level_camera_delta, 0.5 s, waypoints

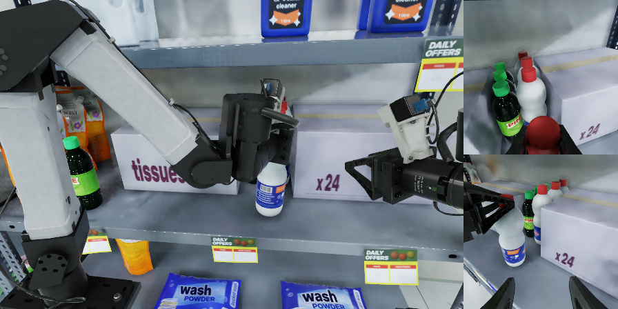R 222 225 412, -42 22 88, 90 -1 43, 56. L 86 203 523, 41 8 91, 91 5 -41, 30. Camera 410, -2 43 90, 100 4 0

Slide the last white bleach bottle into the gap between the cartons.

R497493498501498501501 L527466560504492490470
